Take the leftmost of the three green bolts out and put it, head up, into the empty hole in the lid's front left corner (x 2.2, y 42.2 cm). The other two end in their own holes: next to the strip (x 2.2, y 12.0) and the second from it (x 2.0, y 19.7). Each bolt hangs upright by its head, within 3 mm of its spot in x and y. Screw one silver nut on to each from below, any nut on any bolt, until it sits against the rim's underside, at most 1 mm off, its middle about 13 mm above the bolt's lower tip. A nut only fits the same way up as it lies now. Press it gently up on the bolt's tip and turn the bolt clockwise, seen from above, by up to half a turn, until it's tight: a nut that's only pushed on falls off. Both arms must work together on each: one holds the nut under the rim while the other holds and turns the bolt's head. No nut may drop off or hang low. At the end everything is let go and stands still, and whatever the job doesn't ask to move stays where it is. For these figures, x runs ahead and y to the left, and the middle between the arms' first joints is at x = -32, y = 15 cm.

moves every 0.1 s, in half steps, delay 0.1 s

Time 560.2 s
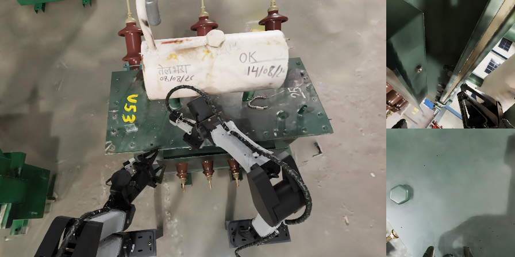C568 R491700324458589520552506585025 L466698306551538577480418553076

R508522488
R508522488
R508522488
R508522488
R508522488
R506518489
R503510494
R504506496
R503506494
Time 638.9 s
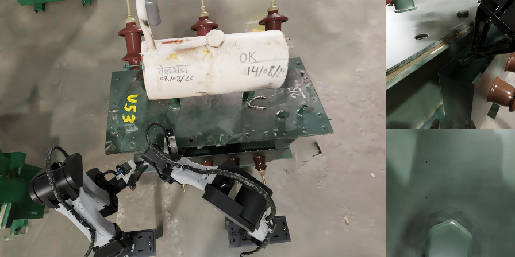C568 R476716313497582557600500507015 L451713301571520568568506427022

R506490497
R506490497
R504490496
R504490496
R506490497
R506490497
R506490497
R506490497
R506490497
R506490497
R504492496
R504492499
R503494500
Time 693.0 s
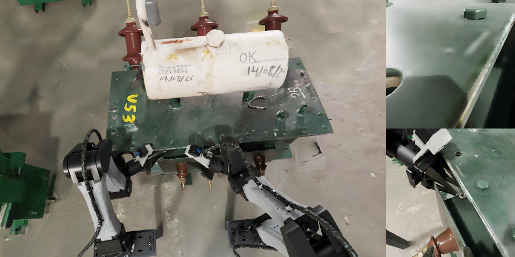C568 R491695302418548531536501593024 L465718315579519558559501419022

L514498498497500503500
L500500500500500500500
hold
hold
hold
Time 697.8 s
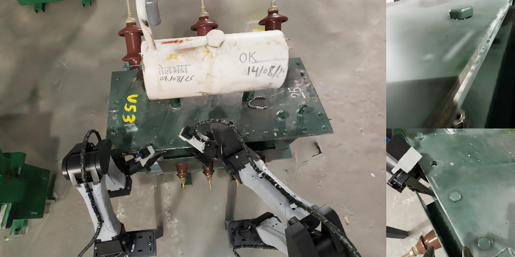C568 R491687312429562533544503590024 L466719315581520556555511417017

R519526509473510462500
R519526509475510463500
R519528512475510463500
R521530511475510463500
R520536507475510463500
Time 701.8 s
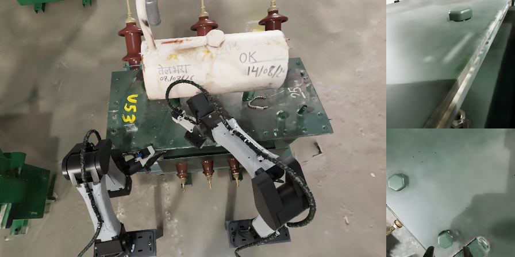C568 R495696323466592520559504581024 L466718315581519556555511417017

R503506492
R502504493
R502504493
R500502494
hold
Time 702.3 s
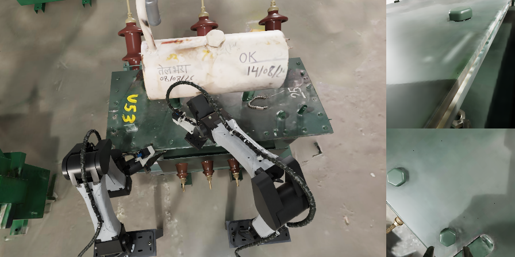C568 R495697322467593518559505581024 L466718315581519556555511417017

hold
R500506494
R500510492
R499512493
R496510498
R494508505
R494508505
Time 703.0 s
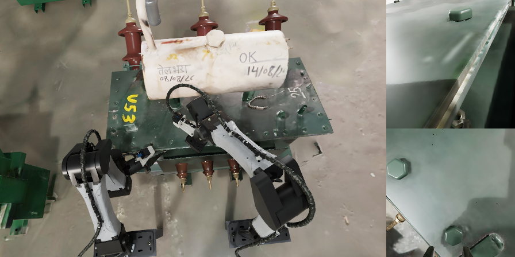C568 R495699320468593516558506581024 L466718315581519556555511417017

R497512506
R497514506
R497518506
R494520505
R495514507
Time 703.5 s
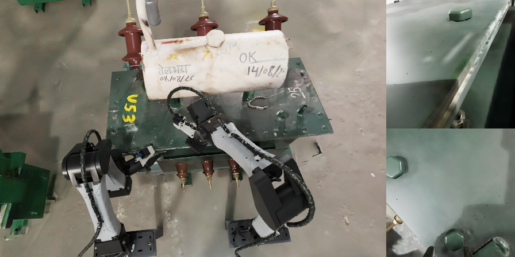C568 R495702320467593517558506581024 L466718315581519556555511417017

R497514503
R497510503
R499510501
R499510501
R499508501
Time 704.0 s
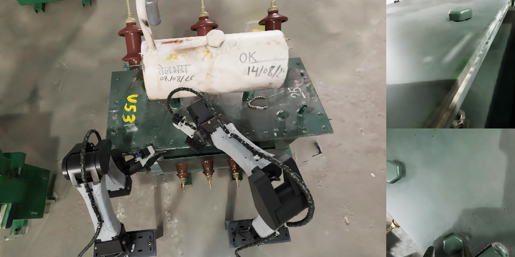C568 R495702320467592518558505581024 L466718315581519556555511417017

R500510500
R500510500
R500510500
R500510500
R500508500
R500508500
R500500500500500500500
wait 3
R497500506
R497498511
R497498511
R495498510
R498498507
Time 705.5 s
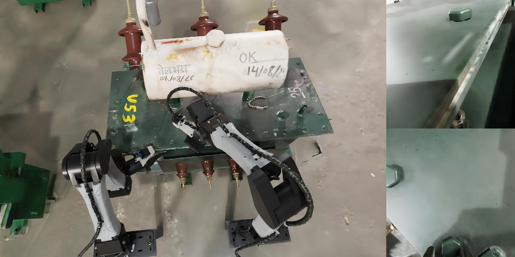C568 R494702321466592519559505581024 L466718315581519556555511417017

R498498507
R498498507
R498498507
R498498507
R498498507
R500498506
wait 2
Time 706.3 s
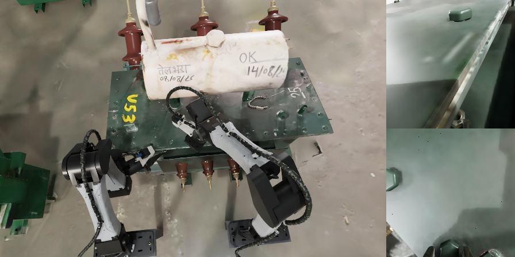C568 R494702322466592519559505581024 L466718315581519556555511417017

hold
hold
hold
R500498500500500500475
R500498500500500500475
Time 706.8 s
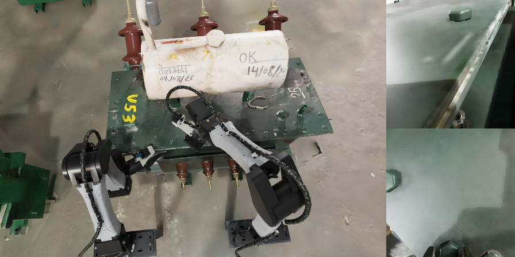C568 R494702322466592519559505581020 L466718315581519556555511417017

R500498497500500500485
R499498499500500500485
R501498499500500500485
hold
R501492501
R500486500
R499482501
R498476504
R498472507
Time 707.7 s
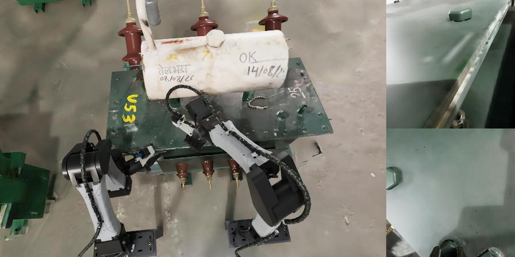C568 R494702322467593517559506581015 L466718315581519556555511417017

R498470507
R497472506
R497470506
R497468506
R497464506506500503490
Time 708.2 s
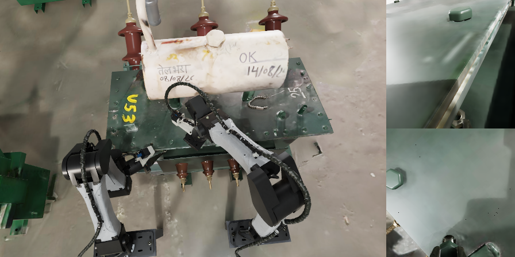C568 R494700322468593517559506581015 L466718315581519556555511417017

R497462506506500503490
R497466506506500503490
R497464506506500503490
R498460507507500505490
R498458507507500505490
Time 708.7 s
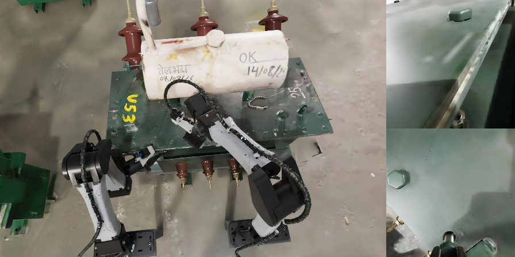C568 R494697322468594516559506581015 L466718315581519556555511417017

R498456507507500505490
R498456507507500505490
R498460507507500505490
R498464504508500506490
R498468504508500506490
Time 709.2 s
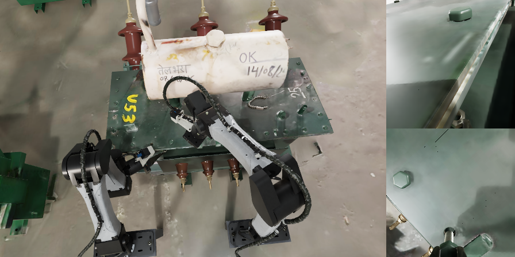C568 R494695322469594515559506581015 L466718315581519556555511417017

R498468504508500506490
R498468504508500506490
R498468504508500506490
R498468504508500506490
R498470504508500506490
R498470504507500505490
R498476504507500505490
R498484504
R497486506
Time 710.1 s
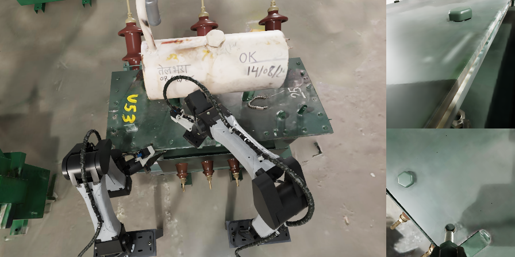C568 R494693322468593517559506581015 L466718315581519556554511417017

R497486506
R497486506
R497486506
R498486507
R497486506
R497490506
R497494506
R497494506
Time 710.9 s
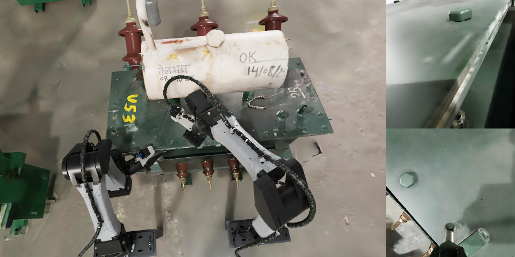C568 R494692322467593518559505581015 L466718315581519556554511417017

R497494506
R497494506
R497494506
R497494506
R497494506
R498496504
R498496504
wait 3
R496488490504508504490
R494476478508516509490
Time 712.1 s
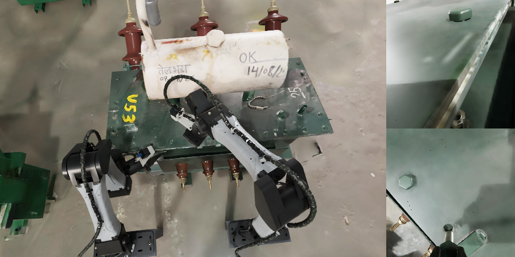C568 R494691323467592519559504581015 L466718315581519556554511417017

R490476466514524512490
R488486457512530510490
R482500457512532510490
R480508464511536509490
R480512467512538510490
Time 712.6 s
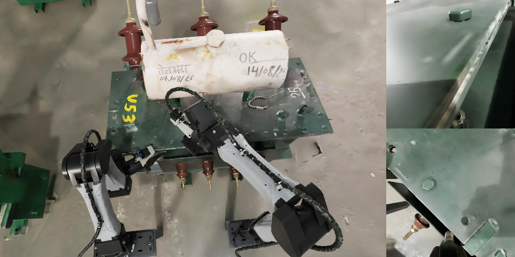C568 R492685316462587532568502574015 L466718315581519556554511417017

R479510471514540512490
R479512474515542513490
R478514476516542512490
R477518481518544514490
R477520483518544514490
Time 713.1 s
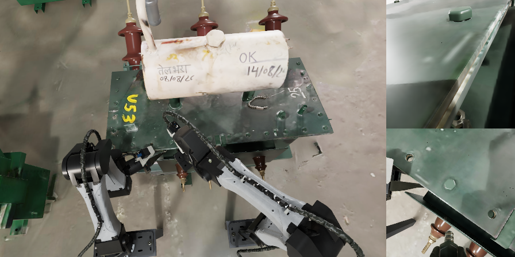C568 R486685306462581545579503561015 L466718315581519556554511417017

R478522488519544515490
R478520490520546517490
R478522496522546515490
R476526500522546515490
R480534508521544514490
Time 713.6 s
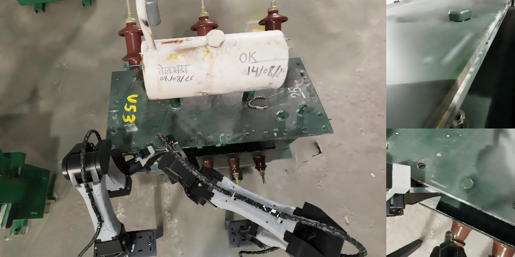C568 R479688300465572559589505546015 L466718315581519556554511417017

R487544509517542509490
R494540511515538508490
R501530513513530505490
R504526510513524505490
R504528510513522502490
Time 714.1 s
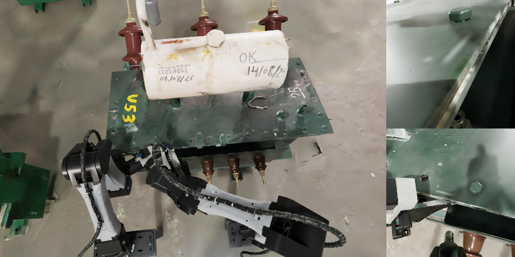C568 R474691300471565570595509531015 L466718315581519556554511417017

R503534506511520501490
R504540504510520499490
R504538504510522499490
R507532505509518498490
R510528505507514496490
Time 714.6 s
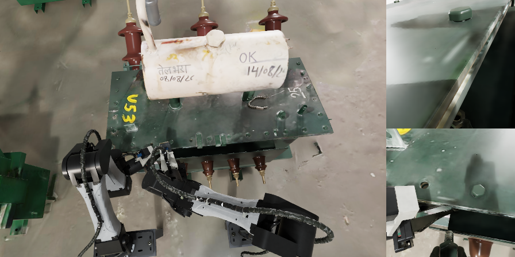C568 R472694300474562574596511524015 L466718315581519556554511417017

R511520506507512496490
R513518505507510496490
R511520503506508495490
R513522502505508493490
R513522502505508493490
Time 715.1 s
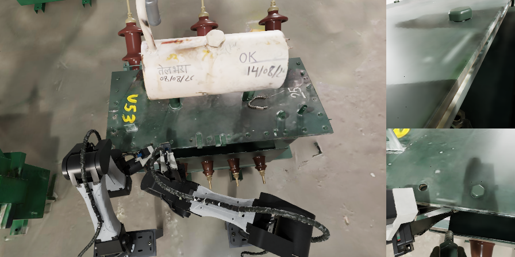C568 R472694301475560576597513522015 L466718315581519556554511417017

R513524502505508493490
R513524502505506493490
R513524502505506493490
R514524501503506492490
R514524501505506490490
R514526501505506490490
R514526501505506490490
R514526501505506490490
R514526501505506490490
R514526501505506490490
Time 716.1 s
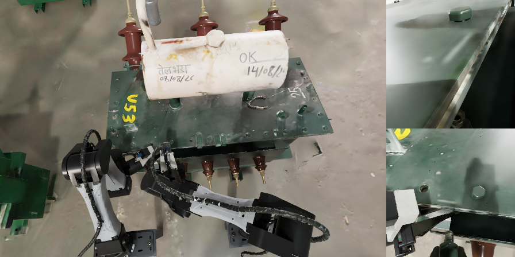C568 R472694301475560576597513521015 L466718315581519556554511417017

R514522498503506492490
R511514498502504496490
R507506499
R506504500
R504502502
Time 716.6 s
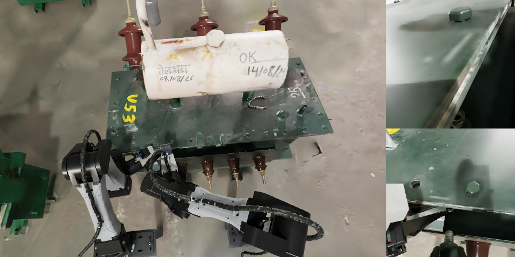C568 R473696301479559578598509520015 L466718315581519556554511417017

R503502500
R504502502
R504502502
R503502500
R501508504 L500502500
R501512507
R499516511 L497502500
R499518511 L497504500
R498518513 L496504498
R499518514 L494504500
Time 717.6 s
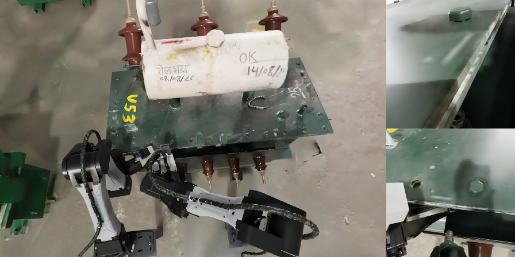C568 R472698302478559578598510520015 L466718315581519556554511417017

R501516513 L494506497
R498516513 L493506498
R498516513 L493506498
R498520513 L494506500
R497518514 L494506500
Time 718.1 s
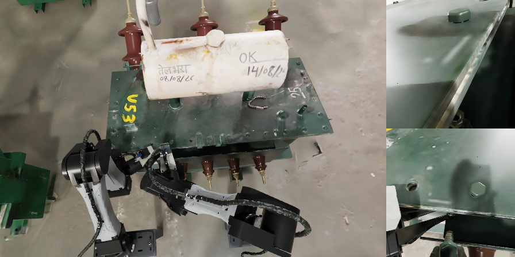C568 R471700304479559578598510519015 L466718315581519555554511416017

R497518514 L494506500
R495516513 L494506500
R494516511 L494506500
R492518510 L494506500
R492518512 L494506500
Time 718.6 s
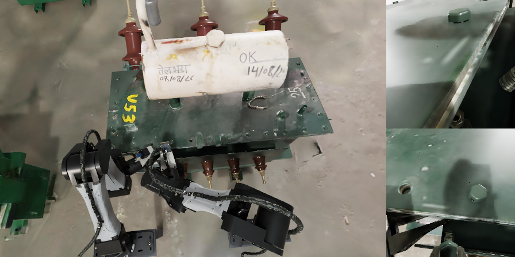C568 R471703306480558579598509518015 L466718314582519555554511416017

R492520512 L494506500
R492518512 L494506500
R491514511 L496506501
R491512511 L496506501499496501493
R491512514 L496506501497496503493
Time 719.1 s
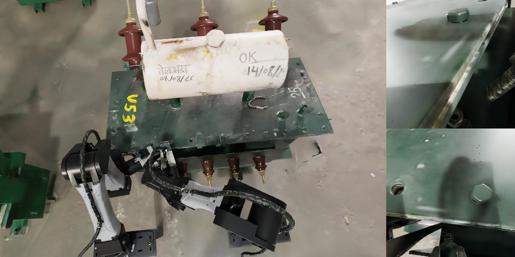C568 R471706307480559579598509518015 L466718314582518554553510416016

R491514514 L494506505500494503495
R491514514 L492506510500494503500
R489512515 L492506510500494503500
R488510516 L492506510501494504500
R486510518 L492506510500494503500
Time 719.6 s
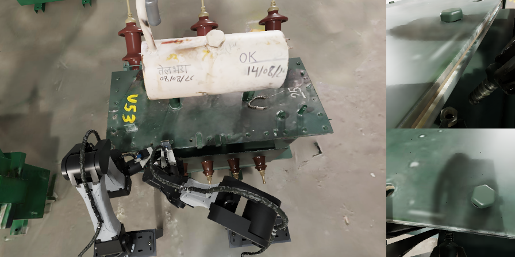C568 R471709309481559578598508518015 L467718313583518553552509415009

R487504512 L492506510500494503500
R484498509 L492506510500494503500
R484494506 L492506510500494503500
R485494508 L492506510500492503500
R485494508 L492506510500494503500
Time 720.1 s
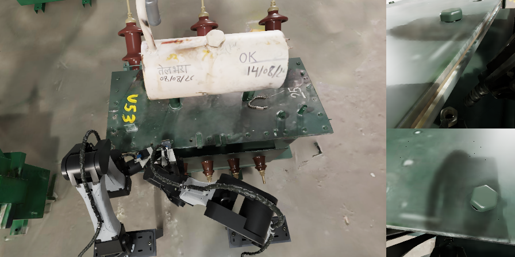C568 R471711310481559578598508518015 L467718313583518553552509415009

R487494506 L492506510500494503500
R487494506 L492506510500494503500
R487494506 L492506510500494503500
R487496506 L492506510500494503500
R487494506 L492506510500494503500
R490496507 L492506510500494503500
R491498505 L492506510500494503500
R491498505 L492506510500494503500
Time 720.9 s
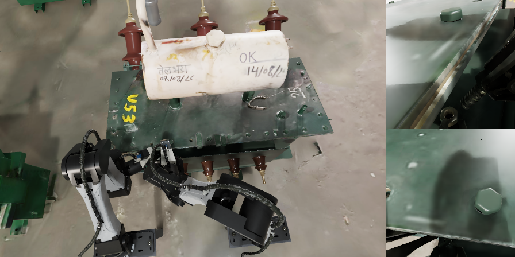C568 R470710310480559578598508519015 L467718313583519553552509415009

R491498505 L494504508500494503500
R491498505 L497500508
R491498505 L498500507
R491498505 L495500507
R493498504 L494500508
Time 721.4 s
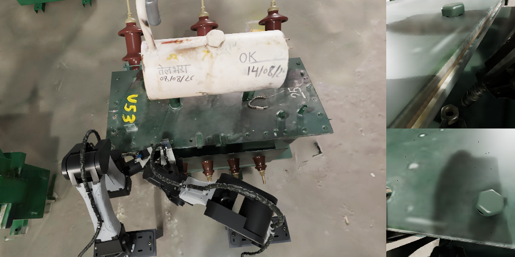C568 R470710311480559578598509519015 L466719313582519554553509416009

L494500508
L497500508
L497500508
L495500507
L495500507
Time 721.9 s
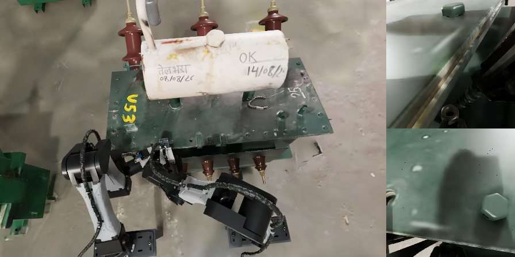C568 R469710311479560577598510520015 L466719313582519554553509416009

L495500507
L495500507
R500504506 L495500507
R498508510 L495500507
R498508510 L495500507
R497506508 L495500507
R495504507 L497500508
R495502507 L498500507
R497504506 L497500506
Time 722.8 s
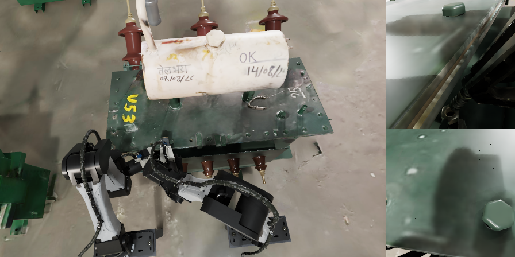C568 R469712313479560578598509519015 L466719313582519554553509416009

R497502503 L497500506
L497500506
L497500506
L497500506
L497498506
L497500506
L497500506
L497498506
L497500506
L497500506
L497500506
L497500506
L497500506
L497500506
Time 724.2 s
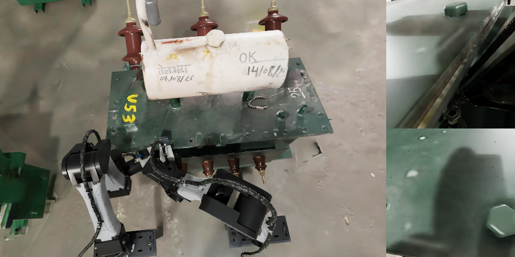C568 R468712313479560578598510519015 L466719314582519554554510416009

L497500503
hold
L501496499
L503496497
L503496497
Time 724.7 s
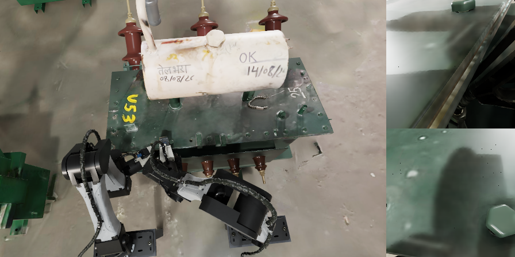C568 R468712313479560578598510519015 L465719315580520556555510417009

L503496497
L503496497
L504496496
L504496496
L502496496
L502496496
R500502500 L502496496
R501504501 L504496496
R500504500 L504496496
R500506500 L504496496
R501506499 L502496496
R503506500 L502496496
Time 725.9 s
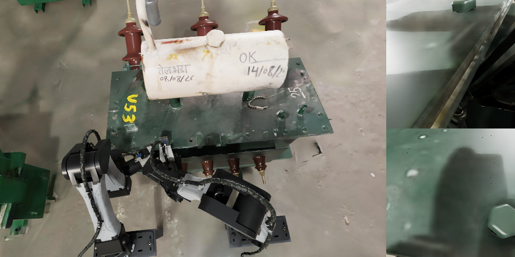C568 R468713313479559578598510519015 L465719315580521556555510417009

R503506500 L503496497
R501506499 L504496496
R503508497 L504496496
R504510499 L503496497
R504508499 L503496497
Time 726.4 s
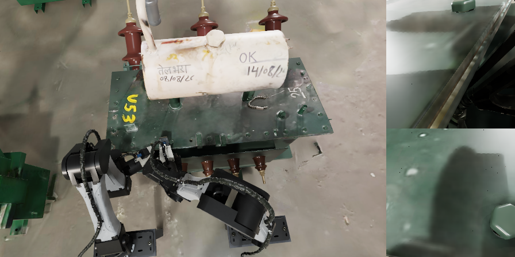C568 R468713313478559578598510519015 L465719315580520556555510417009

R504508499 L502496496
R504506499 L502496496
R504506499 L502496496
R506506497 L503496497
R506506497 L503496497
R506506497 L503496497
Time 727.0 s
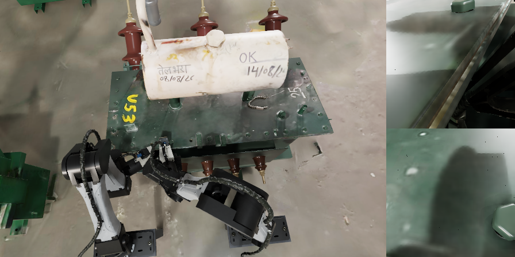C568 R468714314478559578598510520015 L465719315580520556555510417009

R506506497 L503496497
R506506497 L503496497
R506506497 L501498499
R506506497 L501496499
R506506497 L501496499
R506506497 L501496499
R506506497
R506504497 L501496499
R504504499
R506504497
R506504497
